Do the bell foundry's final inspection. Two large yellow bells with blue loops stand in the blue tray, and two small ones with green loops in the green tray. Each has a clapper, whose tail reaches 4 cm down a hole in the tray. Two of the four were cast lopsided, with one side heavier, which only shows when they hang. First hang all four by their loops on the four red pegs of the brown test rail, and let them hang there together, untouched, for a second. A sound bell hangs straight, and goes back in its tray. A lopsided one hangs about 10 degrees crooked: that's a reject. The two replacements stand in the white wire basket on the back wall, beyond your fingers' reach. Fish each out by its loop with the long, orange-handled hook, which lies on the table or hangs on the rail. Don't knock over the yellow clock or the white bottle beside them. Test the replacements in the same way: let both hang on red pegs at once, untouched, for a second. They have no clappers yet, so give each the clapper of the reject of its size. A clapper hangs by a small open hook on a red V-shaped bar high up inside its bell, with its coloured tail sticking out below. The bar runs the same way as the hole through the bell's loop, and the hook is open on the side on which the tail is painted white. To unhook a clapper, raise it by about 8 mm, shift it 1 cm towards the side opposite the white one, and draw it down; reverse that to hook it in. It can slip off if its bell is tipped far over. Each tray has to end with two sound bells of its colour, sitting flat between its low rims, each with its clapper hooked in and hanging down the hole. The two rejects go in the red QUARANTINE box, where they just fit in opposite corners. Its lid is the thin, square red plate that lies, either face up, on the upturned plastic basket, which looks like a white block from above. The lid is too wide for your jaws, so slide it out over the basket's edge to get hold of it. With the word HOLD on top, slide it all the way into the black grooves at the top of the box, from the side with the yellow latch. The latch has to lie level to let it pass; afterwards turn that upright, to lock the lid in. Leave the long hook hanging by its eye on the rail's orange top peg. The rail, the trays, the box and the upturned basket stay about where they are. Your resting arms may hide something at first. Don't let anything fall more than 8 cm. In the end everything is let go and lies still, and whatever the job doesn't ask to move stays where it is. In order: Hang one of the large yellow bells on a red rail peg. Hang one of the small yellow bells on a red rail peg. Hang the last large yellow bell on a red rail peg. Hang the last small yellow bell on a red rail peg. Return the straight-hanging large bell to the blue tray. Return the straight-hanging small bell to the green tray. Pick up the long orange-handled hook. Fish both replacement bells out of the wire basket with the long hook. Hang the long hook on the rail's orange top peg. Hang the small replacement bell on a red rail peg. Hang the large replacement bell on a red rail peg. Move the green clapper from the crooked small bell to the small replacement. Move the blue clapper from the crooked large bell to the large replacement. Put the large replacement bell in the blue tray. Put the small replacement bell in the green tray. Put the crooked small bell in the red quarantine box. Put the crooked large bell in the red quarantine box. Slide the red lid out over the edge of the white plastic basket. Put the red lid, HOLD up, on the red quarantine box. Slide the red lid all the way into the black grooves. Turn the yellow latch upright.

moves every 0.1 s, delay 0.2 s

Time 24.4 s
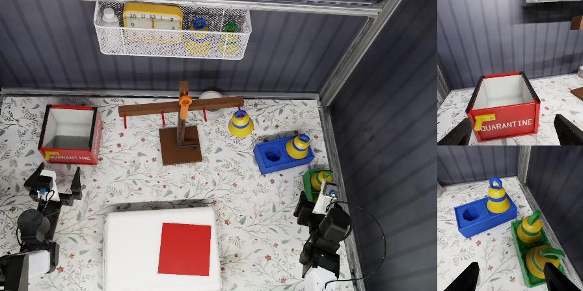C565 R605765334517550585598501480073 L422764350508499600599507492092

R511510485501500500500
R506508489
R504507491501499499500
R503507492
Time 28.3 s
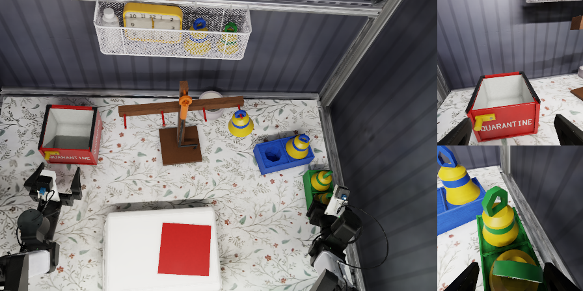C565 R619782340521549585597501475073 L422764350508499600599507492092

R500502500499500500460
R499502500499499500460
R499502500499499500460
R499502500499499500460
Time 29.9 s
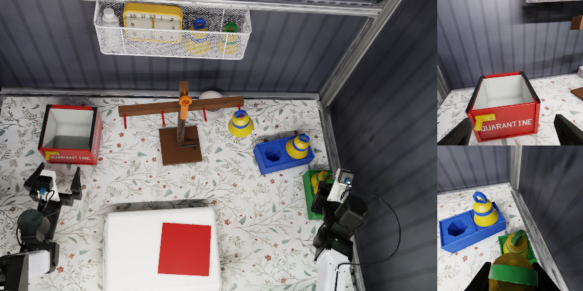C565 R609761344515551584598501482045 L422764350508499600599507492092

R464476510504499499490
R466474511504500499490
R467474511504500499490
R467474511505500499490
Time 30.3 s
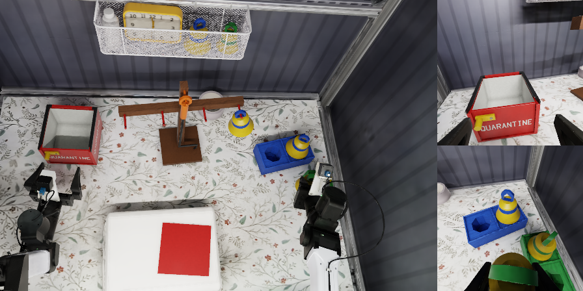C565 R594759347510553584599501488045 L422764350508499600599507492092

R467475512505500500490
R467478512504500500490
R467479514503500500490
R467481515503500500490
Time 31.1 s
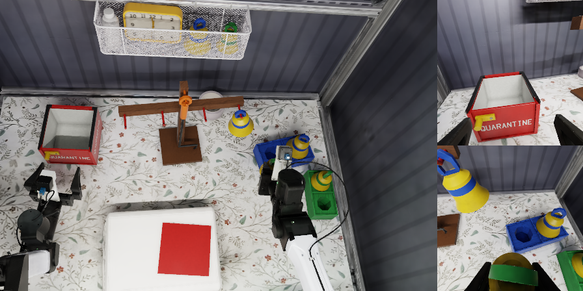C565 R566752355500553585600500500045 L422764350508499600599507492092

R465484519504497501490
R465484520504496501490
R465484520504496501490
R465485520504496501490
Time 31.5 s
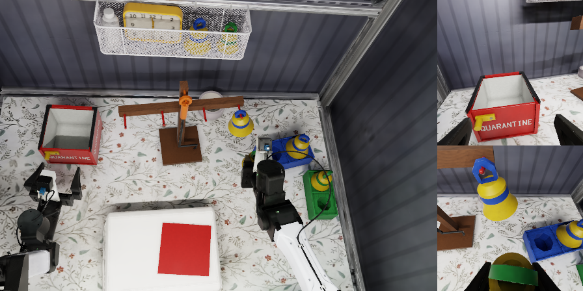C565 R553751360493553585600500508045 L422764350508499600599507492092

R464484521504495501490
R464485521504495502490
R465485521504495502490
R468486518504495502490
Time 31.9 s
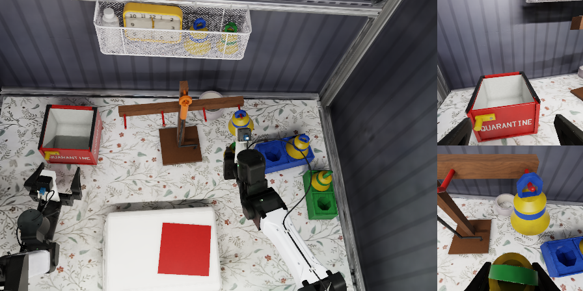C565 R539750366486553584599500516045 L422764350508499600599507492092

R472487516504496502490
R477487513504496502490
R482487510503497502490
R485486509503498502490
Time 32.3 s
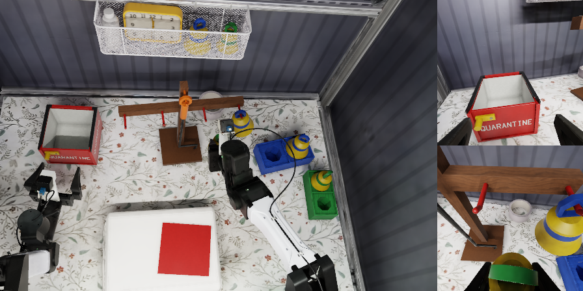C565 R529750371481552583598501522045 L422764350508499600599507492092

R486486508503498502490
R488488507503498502490
R489490505503498501490
R490491505502498501490
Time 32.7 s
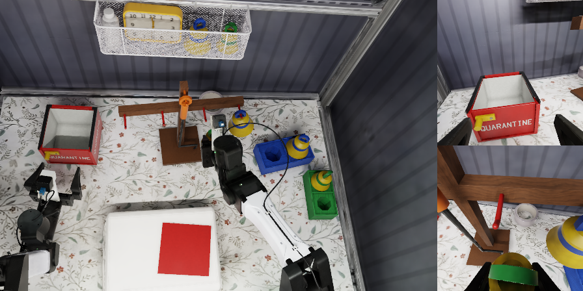C565 R525749373479552583597501524045 L422764350508499600599507492092

R490489505503498501490
R489488506503497502490
R492488505503498502490
R494489504503498502490
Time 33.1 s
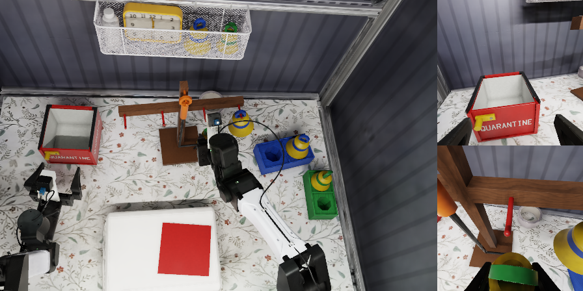C565 R522749374478552582597501525045 L422764350508499600599507492092

R496489502503499501490
R497490501503499501490
R497489502503499501490
R498489502503499501490
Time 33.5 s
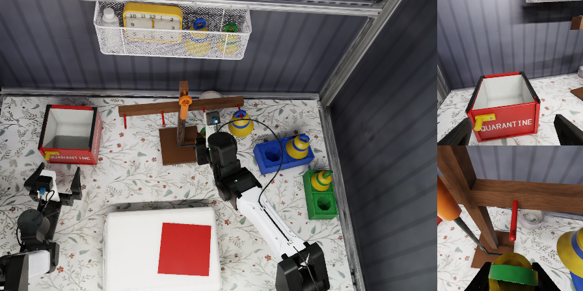C565 R521749374477552582597501526045 L422764350508499600599507492092

R498490502
R498492501
R499494501
R499494501
R499494501
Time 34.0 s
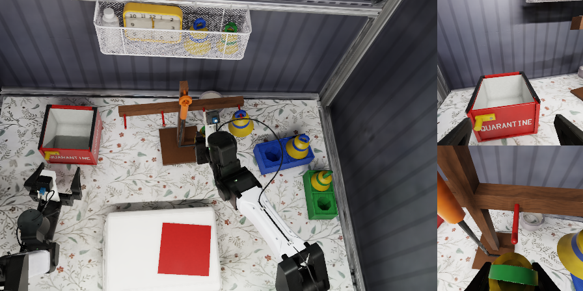C565 R521748375476551583596501527045 L422764350508499600599507492092

R499494501
R500495501
R500496500
R500497500
R500498499
hold
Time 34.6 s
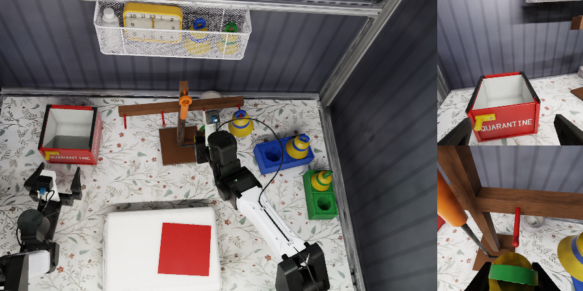C565 R521747375476550583596501527045 L422764350508499600599507492092

hold
hold
hold
hold
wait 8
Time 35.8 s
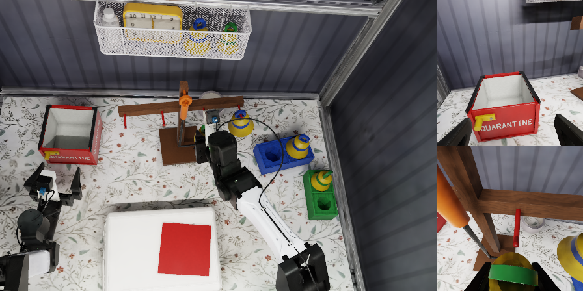C565 R520746375476549583596502527045 L422764350508499600599507492092

hold
R502501502
R503500504
R503499506501499499490
R502498507
R501498507
R501498506
R502501506
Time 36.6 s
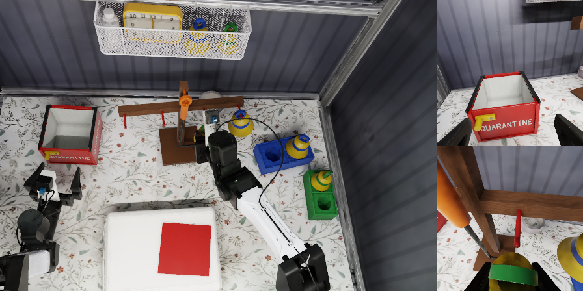C565 R520745375475549584596501528045 L422764350508499600599507492092

R502503505
R502503505
R502503505
R502503505
R500504504
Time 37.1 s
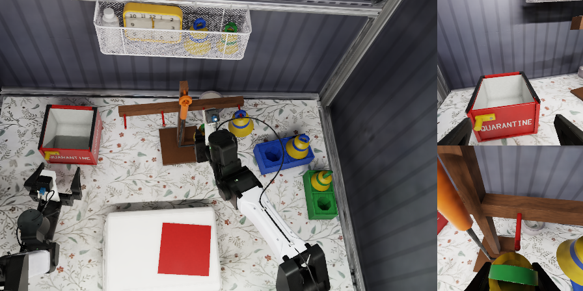C565 R520745376475548584596501528045 L422764350508499600599507492092

R499506502
R499508501
R499506500
R500504500
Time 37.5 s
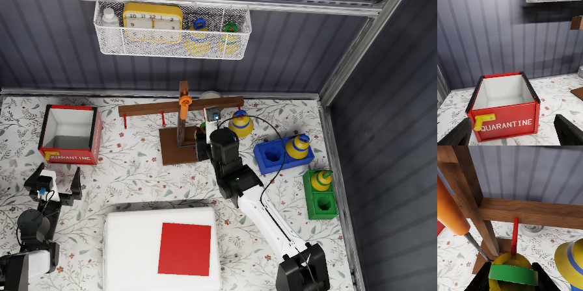C565 R521745377475548584596501528045 L422764350508499600599507492092

R500502500
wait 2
R500502500500499500490
R500503500
R500503502
R500503505
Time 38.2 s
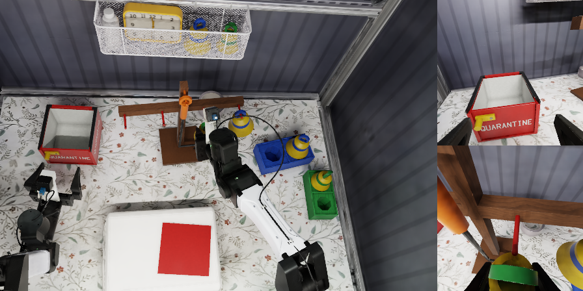C565 R520745377474548584596501529045 L422764350508499600599507492092

R500504507
R500502508
R499497509
R499495508
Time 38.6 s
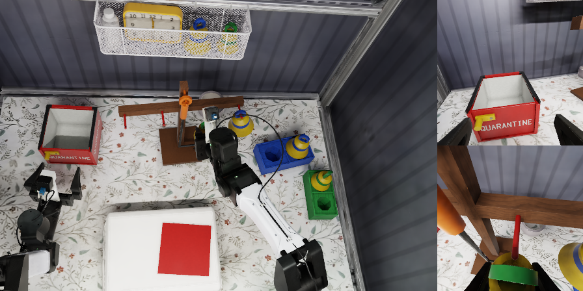C565 R520747378474549583596500529045 L422764350508499600599507492092

R499497509
R499500509
R499503510
R499503510
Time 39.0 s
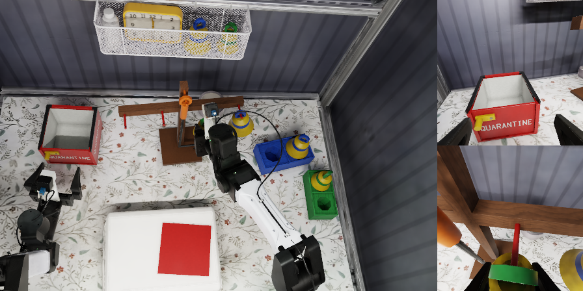C565 R520747381474549583596501529045 L422764350508499600599507492092

R499501507
R500500506
R500500506
R499500507
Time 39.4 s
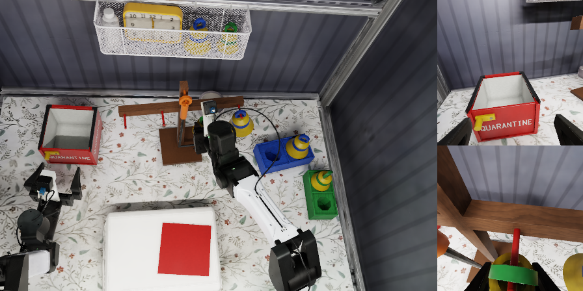C565 R519749383474550583596500529045 L422764350508499600599507492092

R499501508
R499500506
R500499504
R500499502
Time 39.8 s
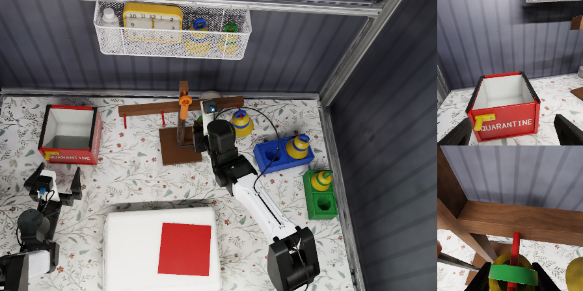C565 R519750385474549583596501529045 L422764350508499600599507492092

hold
hold
hold
hold
hold
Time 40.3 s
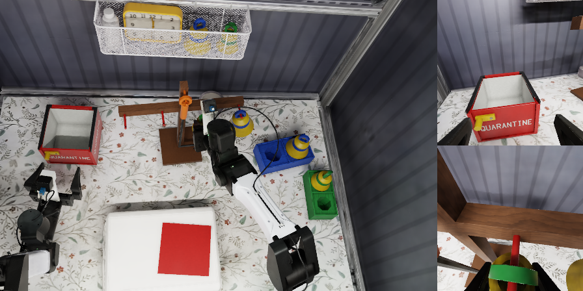C565 R519750385474549583596501529045 L422764350508499600599507492092

hold
hold
R500499500499499500523
R500499500499499500523
R500500500499500500521
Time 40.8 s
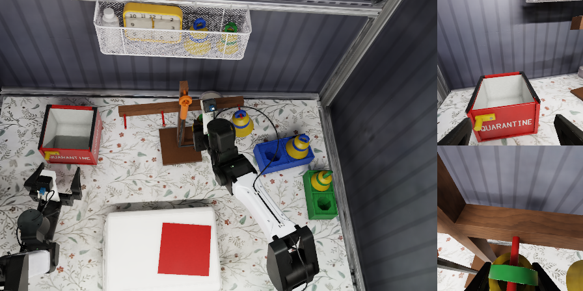C565 R519750386474548584596501529046 L422764350508499600599507492092

R501506497
R501510496497500498500
R501510496497500498500
R501510496497500499500
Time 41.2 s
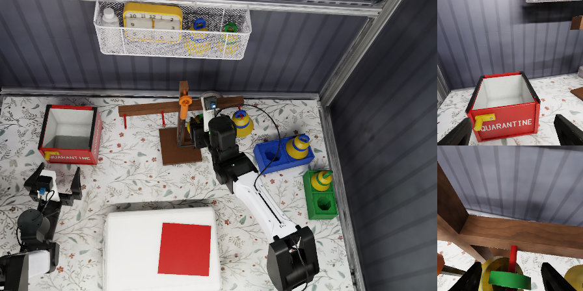C565 R519747387474546585596501529067 L422764350508499600599507492092

R502505486497499499500
R504499476497499499500
R507488465
R509470459
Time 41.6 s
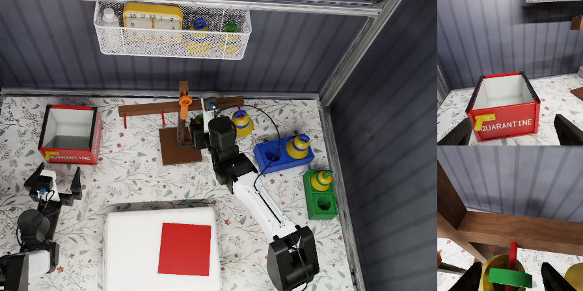C565 R520751385474550583596500530067 L422764350508499600599507492092

R505466469503500501500
R515475474504503501500
R527492477502507500500
R530502479501508499500
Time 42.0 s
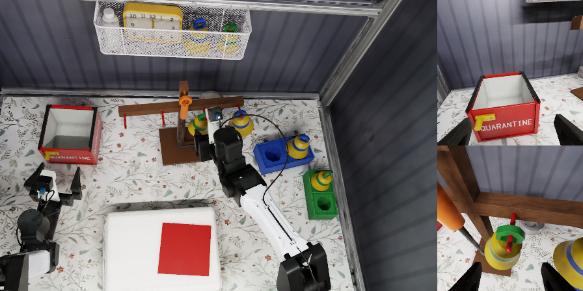C565 R522743375473548583595501531067 L422764350508499600599507492092

R536502489503510500500
R541499497506512501500
R544502500507513502500
R545503501508514502508
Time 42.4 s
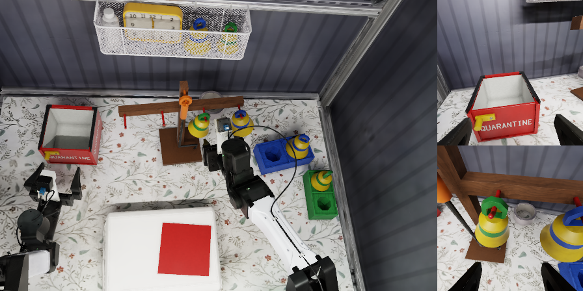C565 R532749370479551583597499525067 L422764350508499600599507492092

R543501502509514502508
R542498502510514502505
R543497502511514502500
R544497502511514502500
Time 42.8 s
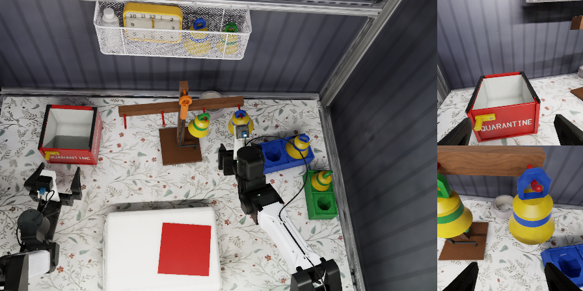C565 R546756370491551586599498512075 L422764350508499600599507492092

R543497503511513502500
R543497503511513502500
R543498503511513502500
R542500502510513501500
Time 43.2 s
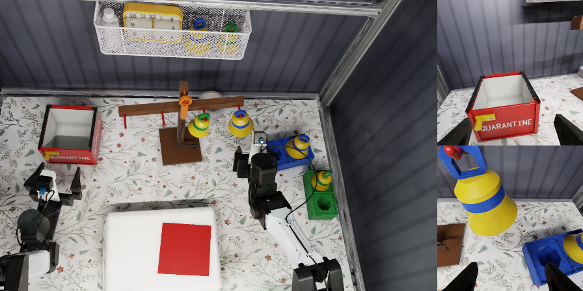C565 R560762370501547588600497500075 L422764350508499600599507492092

R542503502510513501500
R542507502509514501500
R542511502508514501500
R541511502507513500500
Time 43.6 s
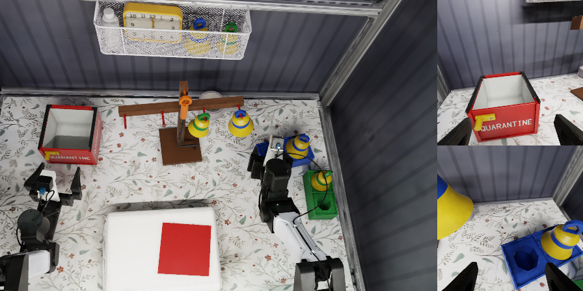C565 R573765371512542590599498488075 L422764350508499600599507492092

R538507502507512500500
R533504502507511500500
R527502502507509500500
R521501501506507500500
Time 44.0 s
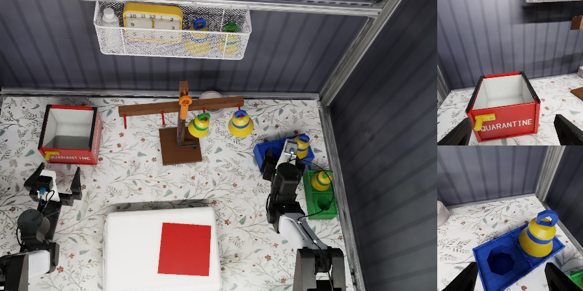C565 R585771371522540589597498476075 L422764350508499600599507492092

R518501500505506501500
R515501500505506501500
R513501500504505501500
R512502499504505500500
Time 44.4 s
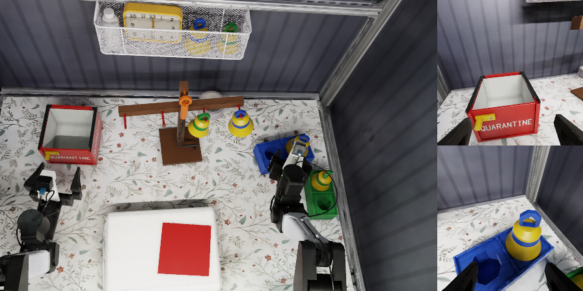C565 R591772372527537589596499471075 L422764350508499600599507492092

R512502498503505500500
R512502498503505500500
R512502498503505500500
R510502498503505500500
